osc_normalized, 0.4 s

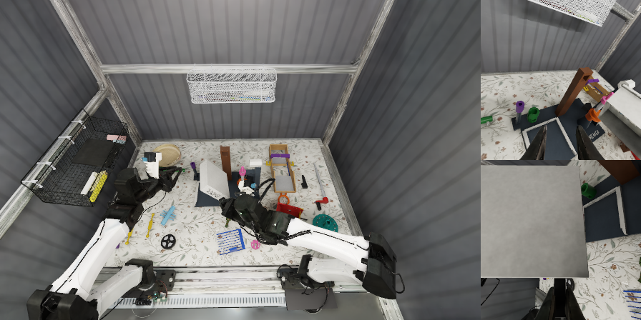R 212 10 229, 60 66 -46, 2 -58 -81, 10. L 332 191 279, 80 -55 -23, -47 -82 32, 27. Camera -119 -55 894, 63 0 -78, -1 -100 -1

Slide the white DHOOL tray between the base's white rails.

[0.108, -0.104, 0.322, 0.421, 0.087, 0.023, 1.00, -0.167, -0.269, 0.170, -0.097, -0.262, -0.328, 0.41]
